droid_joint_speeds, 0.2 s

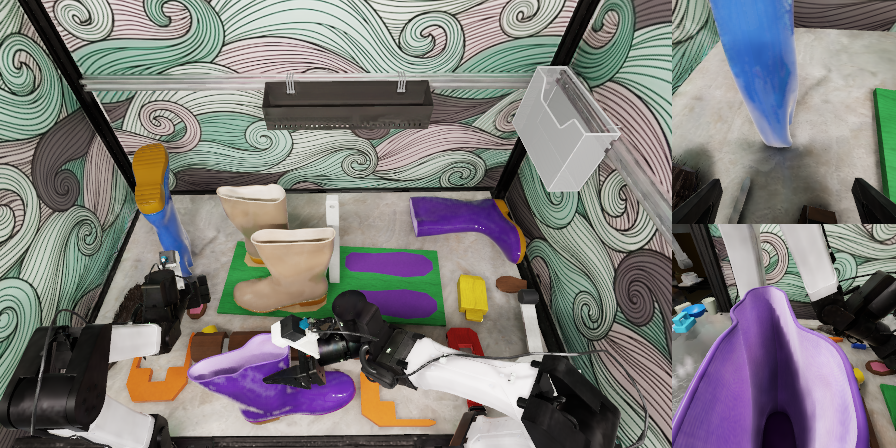R joints 55 76 39 20 -43 -9, 118 69 220, -16 96 -21, 99 16 -4, 56. L joints 0 88 25 32 -11 -3, 379 341 64, 83 20 -52, 21 -98 -5, 94. Camera -127 -56 888, 64 1 -77, 0 -100 -1

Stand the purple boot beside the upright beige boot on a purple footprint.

[0.02, -0.06, 0.07, -0.07, 0.01, 0.01, 0.83, 0.00, 0.00, 0.00, 0.00, 0.00, 0.00, 0.00]
